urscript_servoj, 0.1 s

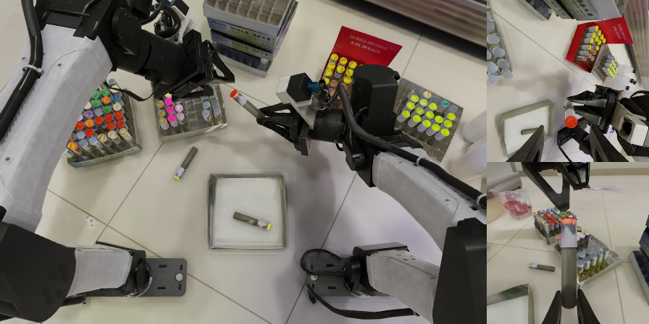R joints 6 76 28 13 -62 -30, 271 -34 155, 27 93 -26, 96 -29 -3, 13. L joints -12 87 80 -64 39 -25, 295 45 227, 13 -66 -74, 7 -74 67, 43. Camera 4 1 710, 31 1 -95, 0 -100 -1
servoj([0.1112, 1.3334, 0.4916, 0.2247, -1.0899, -0.5218]) # right
rq_move(218) # right
servoj([-0.2083, 1.5177, 1.4003, -1.1200, 0.6732, -0.4404]) # left
rq_move(135) # left

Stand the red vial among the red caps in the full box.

servoj([0.1119, 1.3257, 0.4955, 0.2235, -1.0863, -0.5257]) # right
rq_move(235) # right
rq_move(133) # left
